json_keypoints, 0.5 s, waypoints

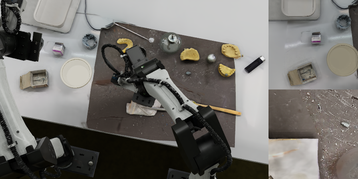R 252 6 32, -1 -1 -100, 99 -11 -1, 30. L 261 339 310, 47 -1 -88, -2 -100 0, 94. Camera 4 -10 1101, 23 5 -97, 22 -98 0
{"right": {"points": [252.9, 6.8, 152.2, 227.3, 8.3, 32.4, 277.1, 3.0, 32.1]}, "left": {"points": [204.4, 339.9, 415.4, 260.2, 282.1, 309.6, 262.1, 396.1, 309.7]}}

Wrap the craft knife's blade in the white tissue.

{"right": {"points": [252.5, 5.4, 139.8, 228.8, 6.0, 20.0, 273.5, 1.1, 19.6]}, "left": {"points": [204.4, 339.8, 415.4, 260.2, 282.0, 309.6, 262.1, 396.0, 309.7]}}
